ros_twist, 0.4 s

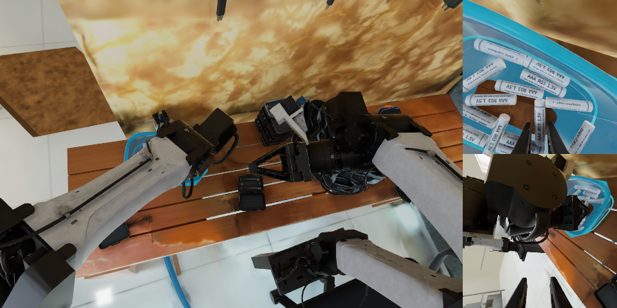R 206 -195 174, 21 91 -37, 31 -42 -85, 26. L 308 -71 18, 34 6 -94, 21 -98 1, 18. Camera 89 -30 615, 32 -26 -91, -32 -93 16

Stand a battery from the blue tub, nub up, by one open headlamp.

right_twist: {linear: {x: 0.000, y: 0.000, z: 0.000}, angular: {x: 0.00, y: 0.00, z: 0.00}}
right_gripper: {position: 0.025}
left_twist: {linear: {x: 0.003, y: -0.008, z: 0.034}, angular: {x: -0.03, y: -0.02, z: -0.01}}
left_gripper: {position: 0.006}
